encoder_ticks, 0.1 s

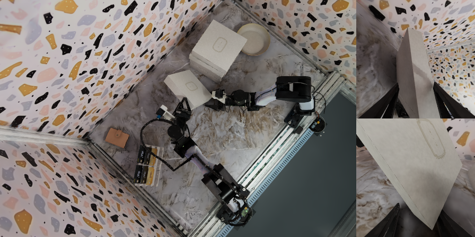R joints 33 125 43 61 2 2, 418 -46 18, 81 48 -34, 50 -87 -2, 66. L joints -11 122 69 39 48 -66, 500 77 143, 49 -86 -15, -15 -25 96, 67. Camera 367 282 1164, 10 -13 -99, -79 -62 0
2419,3471,2541,2742,2068,2074,66,1926,3437,2839,2494,2596,1302,67

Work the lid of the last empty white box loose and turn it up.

2419,3472,2540,2758,2072,2074,66,1938,3448,2829,2487,2597,1233,66
